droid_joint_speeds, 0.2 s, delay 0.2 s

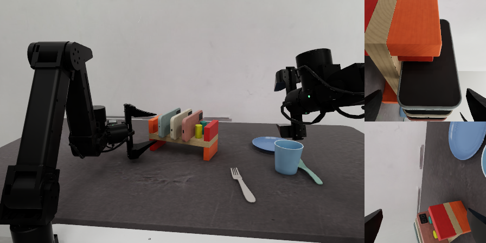R joints 27 60 33 7 14 94, 336 -177 195, 92 20 -34, -33 -9 -94, 87. L joints 3 123 43 80 60 -90, 428 182 97, 57 -82 0, 1 1 100, 87. Camera -355 3 346, 96 10 -27, 10 -99 0

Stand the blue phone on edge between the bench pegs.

[0.00, 0.00, 0.00, 0.00, 0.00, 0.00, 0.00, 0.12, -0.35, -0.09, -0.28, 0.13, -0.01, 0.00]
